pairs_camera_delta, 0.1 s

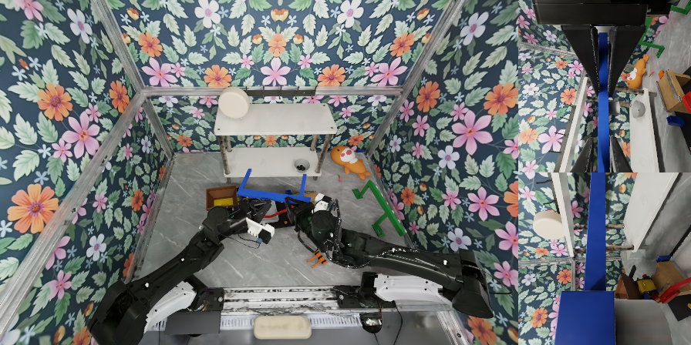R 99 97 718, -49 -54 69, 11 74 66, 11. L 28 109 717, 85 -41 34, 10 74 66, 17. Camera 908, 0 -63 -78

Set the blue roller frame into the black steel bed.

R: rotation rx=+0.0 ry=+0.1 rz=+0.0 grip=-11 | L: position x=+2 y=-1 z=-1 rotation rx=+0.2 ry=-0.2 rz=-0.2 grip=+1
